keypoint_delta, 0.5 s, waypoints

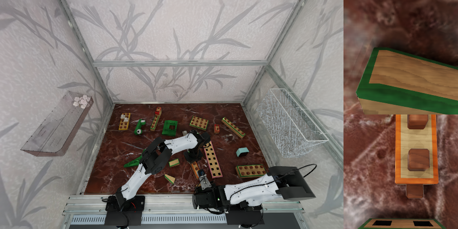R 164 866 193, -15 84 52, 95 -3 32, 63. L 125 870 334, 4 99 -16, 94 1 33, 31. Camera 886, -1 77 64, 100 1 0

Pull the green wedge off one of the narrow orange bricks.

R497498500534494518455498491 L501502501468500490527500511
